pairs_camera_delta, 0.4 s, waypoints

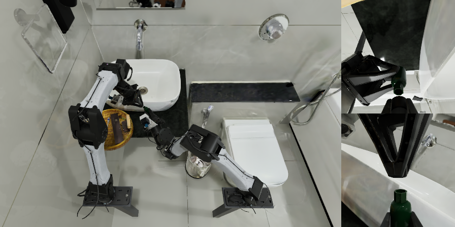R -116 -10 947, -43 -85 31, 85 -50 -18, 22. L -147 -46 906, 45 50 74, 7 -85 53, 17. Camera 905, -1 -56 -83

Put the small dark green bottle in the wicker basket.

R: position x=+0 y=+0 z=+0 rotation rx=+0.0 ry=+0.1 rz=+0.0 grip=-11 | L: position x=+3 y=+4 z=+6 rotation rx=+0.9 ry=+0.2 rz=+0.1 grip=-15
